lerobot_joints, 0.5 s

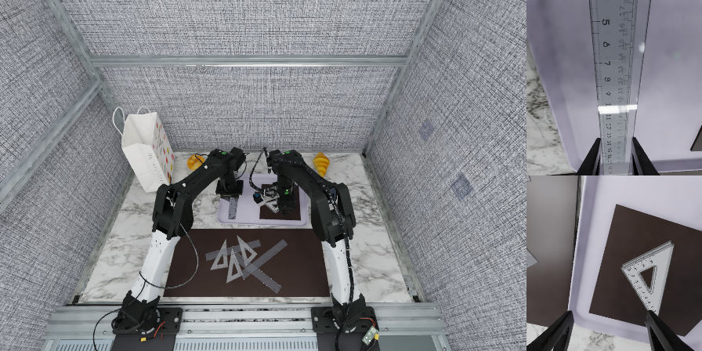R joints 24 126 110 -76 -2 -79, 379 -131 75, -7 1 -100, 98 21 -7, 69. L joints -28 143 130 -76 2 -24, 431 71 46, 1 -5 -100, -7 -100 5, 27. Camera -126 -52 876, 64 0 -77, -1 -100 0
{"right_j1.pos": 23.8, "right_j2.pos": 126.3, "right_j3.pos": 109.8, "right_j4.pos": -76.2, "right_j5.pos": -2.2, "right_j6.pos": -78.7, "right_grip.pos": 74, "left_j1.pos": -27.6, "left_j2.pos": 142.7, "left_j3.pos": 130.4, "left_j4.pos": -75.8, "left_j5.pos": 2.3, "left_j6.pos": -23.8, "left_grip.pos": 29}

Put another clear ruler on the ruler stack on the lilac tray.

{"right_j1.pos": 23.4, "right_j2.pos": 124.3, "right_j3.pos": 108.7, "right_j4.pos": -74.9, "right_j5.pos": -2.0, "right_j6.pos": -78.6, "right_grip.pos": 75, "left_j1.pos": -27.4, "left_j2.pos": 142.4, "left_j3.pos": 127.4, "left_j4.pos": -73.8, "left_j5.pos": 2.6, "left_j6.pos": -23.6, "left_grip.pos": 17}
